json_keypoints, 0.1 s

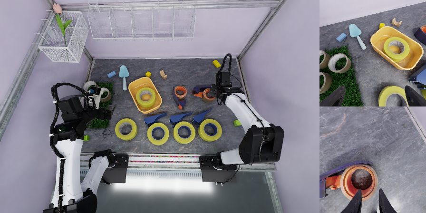R 396 -320 114, 50 -24 -83, -40 -92 3, 25. L 265 288 233, 71 -26 -65, -33 -94 1, 91. Camera 0 0 851, 38 3 -93, 2 -100 -3
{"right": {"points": [336.5, -291.3, 214.4, 404.9, -299.7, 113.7, 387.0, -340.9, 115.0]}, "left": {"points": [179.9, 318.8, 311.5, 246.8, 235.7, 233.6, 283.9, 340.0, 232.7]}}

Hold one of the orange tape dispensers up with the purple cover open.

{"right": {"points": [342.5, -308.4, 209.5, 411.9, -294.5, 110.0, 407.1, -338.5, 110.4]}, "left": {"points": [180.0, 318.8, 311.7, 246.9, 235.3, 233.8, 284.3, 340.4, 233.0]}}
